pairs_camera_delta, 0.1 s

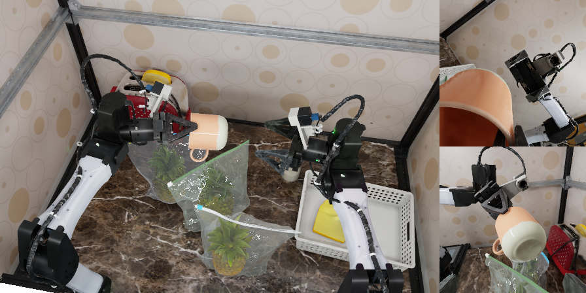R 110 -17 956, -96 -21 19, 28 -71 64, 92. L -68 -46 979, 99 -5 9, 9 -10 -99, 8. Camera 1168, 1 -62 -79

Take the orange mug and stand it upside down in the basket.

R: position x=-6 y=-5 z=-4 rotation rx=+2.6 ry=-0.6 rz=-0.7 grip=+1 | L: position x=+19 y=-10 z=-39 rotation rx=+7.3 ry=+8.4 rz=+2.4 grip=-8
